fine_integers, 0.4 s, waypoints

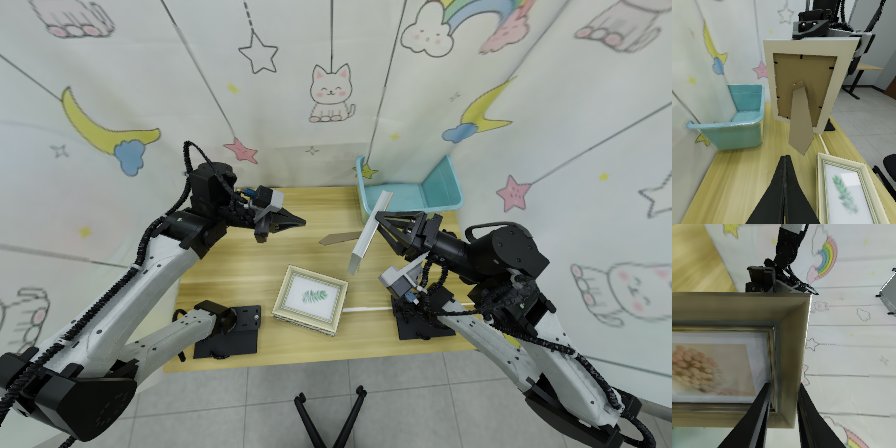R 172 -109 361, 53 84 -7, 6 4 100, 26. L 208 50 279, -13 -97 -19, -99 12 6, 0. Camera 46 -1 722, 33 -6 -94, -7 -100 4
17234,-10930,36149,6004,19767,18612,2636,20827,5022,27853,12703,-13726,9823,0

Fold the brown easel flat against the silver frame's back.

16410,-10768,37542,5282,19381,19185,0,19557,1899,28687,11572,-13873,9875,59
